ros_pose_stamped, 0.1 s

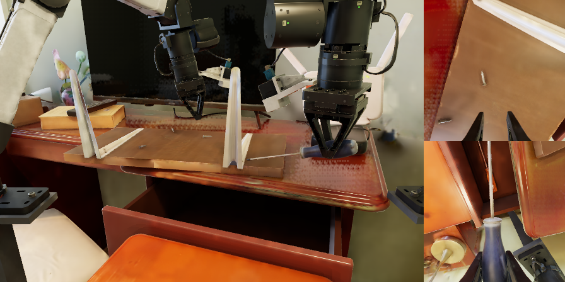R -18 -166 317, 4 0 -100, 81 -59 3, 27. L 292 57 299, 5 -20 -98, -98 -17 -1, 28. Camera -436 -8 464, 95 4 -31, 3 -100 -2
right_pose: {position: {x: -0.0177, y: -0.1662, z: 0.3169}, orientation: {x: 0.891, y: 0.454, z: 0.017, w: 0.011}}
right_gripper: {position: 0.0270}
left_pose: {position: {x: 0.2924, y: 0.0570, z: 0.2985}, orientation: {x: 0.762, y: -0.639, z: 0.082, w: 0.060}}
left_gripper: {position: 0.0280}

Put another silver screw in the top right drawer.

right_pose: {position: {x: 0.0014, y: -0.1060, z: 0.2712}, orientation: {x: 0.821, y: 0.569, z: 0.042, w: -0.012}}
right_gripper: {position: 0.0000}
left_pose: {position: {x: 0.3145, y: 0.0463, z: 0.2769}, orientation: {x: 0.820, y: -0.569, z: 0.051, w: 0.039}}
left_gripper: {position: 0.0292}
